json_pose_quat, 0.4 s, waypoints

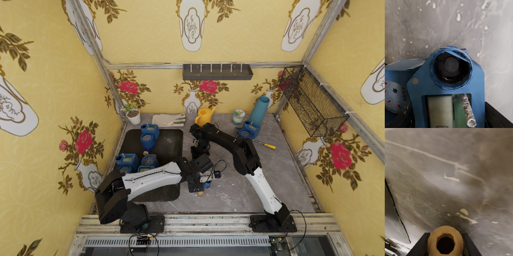R 320 49 34, -30 28 -91, 11 -94 -33, 32. L 174 42 115, 24 -22 -95, -97 -8 -22, 68. Camera -138 65 883, 65 1 -76, 0 -100 -1
{"right": {"position": [0.320, 0.049, 0.034], "rotation": [0.157, -0.974, -0.080, 0.139], "gripper": 0.032}, "left": {"position": [0.174, 0.042, 0.115], "rotation": [0.002, -0.717, 0.677, -0.163], "gripper": 0.068}}

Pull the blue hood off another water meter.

{"right": {"position": [0.320, 0.049, 0.035], "rotation": [0.161, -0.974, -0.082, 0.139], "gripper": 0.016}, "left": {"position": [0.170, 0.046, 0.147], "rotation": [0.007, -0.721, 0.675, -0.153], "gripper": 0.050}}
